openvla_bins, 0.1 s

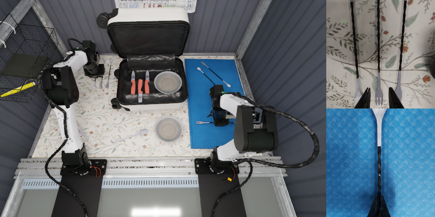R 302 71 900, 33 44 83, -1 88 -47, 4. L -375 -191 1016, -4 23 97, 100 -6 5, 26. Camera 827, 1 -52 -86

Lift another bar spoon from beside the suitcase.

128 129 128 127 127 128 0 128 128 128 128 128 128 70
